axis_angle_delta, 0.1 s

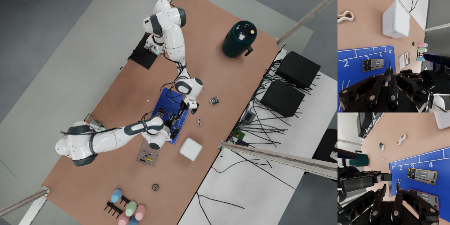R 477 -13 195, -2 70 -71, 1 -71 -70, 36. L 510 1 195, 1 -71 -70, 2 -70 71, 14. Camera 513 -136 1423, -7 10 -99, 84 54 0

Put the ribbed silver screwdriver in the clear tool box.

right position: 0.1 0.5 -0.2; rotation: 0.24 -0.94 0.24 0.2; gripper: 3.6
left position: 0.0 0.0 0.0; rotation: 0.77 -0.48 -0.41 0.1; gripper: 0.0
